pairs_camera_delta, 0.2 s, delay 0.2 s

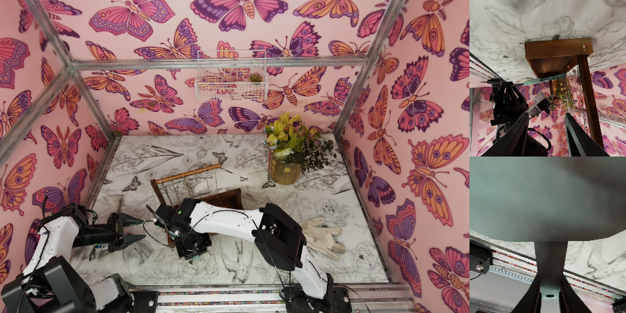R -130 321 775, -4 74 68, 91 -25 33, 21. L -306 236 764, 76 9 64, -34 -79 51, 48. Camera 885, -1 -63 -77

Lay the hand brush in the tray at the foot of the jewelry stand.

R: position x=+10 y=-8 z=+25 rotation rx=-6.0 ry=+10.0 rz=-1.4 grip=-21 | L: position x=+0 y=+0 z=+0 rotation rx=+0.1 ry=+0.0 rz=+0.0 grip=+1
